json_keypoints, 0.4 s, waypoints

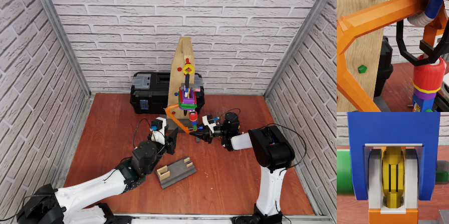R 375 -55 132, -1 100 -3, 100 1 0, 16. L 296 48 268, 88 -48 -6, -46 -86 22, 40. Camera -116 65 887, 63 -1 -78, 1 -100 1
{"right": {"points": [375.9, -175.2, 135.0, 357.3, -55.3, 131.5, 393.3, -55.1, 131.6]}, "left": {"points": [191.1, 105.3, 275.9, 282.5, 21.9, 274.9, 309.9, 73.9, 261.7]}}

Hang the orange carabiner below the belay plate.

{"right": {"points": [376.0, -175.2, 135.1, 365.3, -55.3, 131.5, 385.3, -55.2, 131.5]}, "left": {"points": [253.1, 159.9, 208.1, 314.1, 55.4, 233.5, 355.7, 91.0, 209.9]}}
